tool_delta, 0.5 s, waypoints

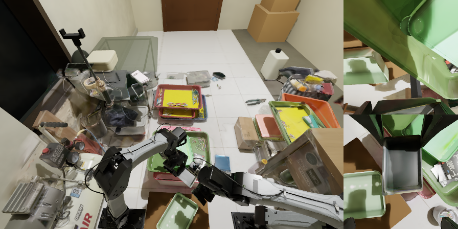R 102 689 189, -38 86 33, 66 0 75, 92. L 15 748 272, 30 91 -28, 66 2 75, 68. Camera 1041, -2 76 65, 100 3 0

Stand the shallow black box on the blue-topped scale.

R499502501499499500500 L497502499499500501496
